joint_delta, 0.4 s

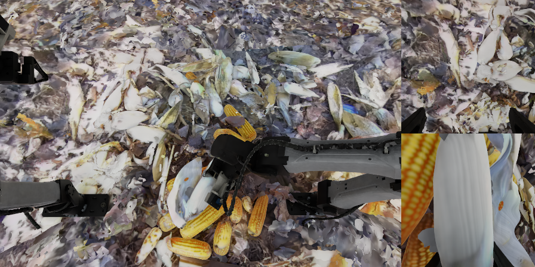R joints 73 86 49 -25 -11 -76, 69 -46 81, -6 50 -86, 48 77 42, 47. L joints 13 79 99 -85 7 12, 276 435 311, 44 -1 -90, -1 -100 1, 93. Camera -85 -4 724, 43 -1 -90, -1 -100 1

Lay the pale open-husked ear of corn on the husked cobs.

R509502490524487503457
